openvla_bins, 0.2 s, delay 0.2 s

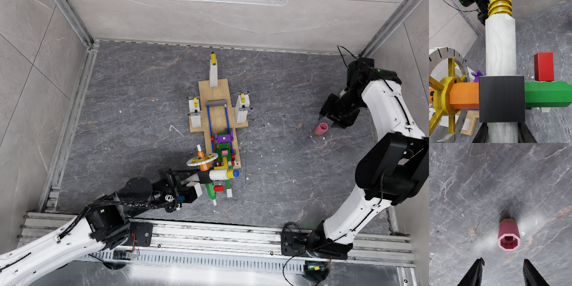R 386 -78 826, -6 31 95, 83 55 -13, 45. L -50 92 670, 82 -31 48, 26 95 17, 26. Camera 829, 1 -34 -94

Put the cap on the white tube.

129 128 128 128 129 129 125 128 128 128 128 128 128 32
